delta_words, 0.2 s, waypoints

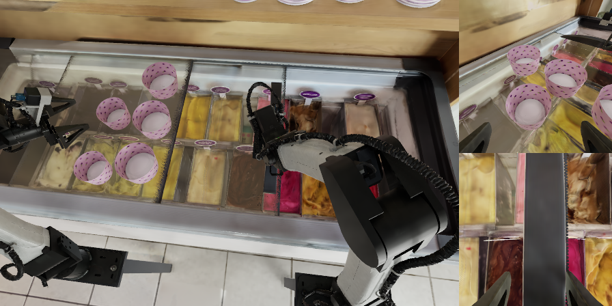R 85 705 333, 6 87 48, 99 0 -12, 56. L -441 591 386, 78 32 54, 57 0 -82, 93. Camera 730, -5 91 41, 100 5 0

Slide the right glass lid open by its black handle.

R up 40 near 10 tipaway 1 close 1 L near 1 tipaway 0 open 1
